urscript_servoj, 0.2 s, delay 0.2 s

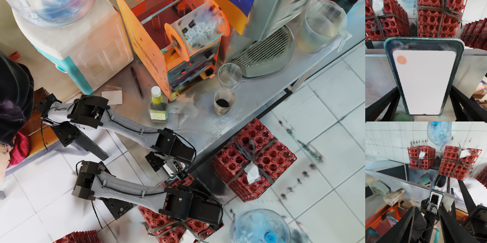R joints -52 90 88 -77 -19 34, 239 -383 212, 37 6 -93, -92 -8 -38, 49. L joints -56 132 105 -62 1 33, 244 -199 13, 0 1 -100, -100 1 0, 92. Camera 151 -415 1358, 16 21 -97, 79 -61 0
servoj([-0.9082, 1.5743, 1.5438, -1.3366, -0.3276, 0.5943]) # right
rq_move(119) # right
servoj([-0.9859, 2.3090, 1.8243, -1.0777, 0.0093, 0.5838]) # left
rq_move(0) # left

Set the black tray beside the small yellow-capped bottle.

rq_move(122) # right
servoj([-0.9861, 2.3052, 1.9127, -1.1790, 0.0026, 0.5828]) # left
rq_move(60) # left
